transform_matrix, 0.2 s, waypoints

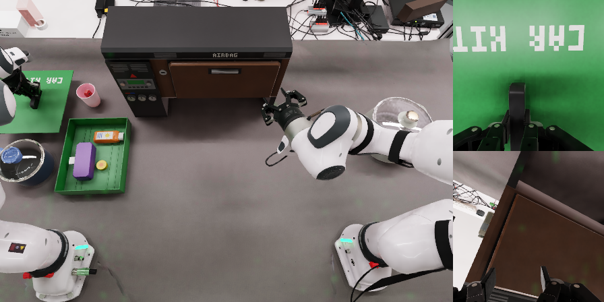R 451 -192 307, 90 24 -38, -37 87 -32, 60. L 605 750 77, 0 -2 -100, 0 -100 2, 19. Camera -57 0 1049, 39 -4 -92, -3 -100 3
right matrix: -0.251 -0.368 0.895 0.451 -0.425 0.873 0.240 -0.192 -0.869 -0.321 -0.376 0.307; gripper: 0.060
left matrix: 1.000 -0.001 0.000 0.605 -0.001 -1.000 -0.020 0.750 0.000 0.020 -1.000 0.077; gripper: 0.019

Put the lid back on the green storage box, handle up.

right matrix: -0.255 -0.371 0.893 0.451 -0.429 0.871 0.240 -0.192 -0.867 -0.322 -0.381 0.307
left matrix: 1.000 0.012 -0.001 0.600 0.012 -1.000 -0.002 0.749 -0.001 0.002 -1.000 0.159; gripper: 0.001
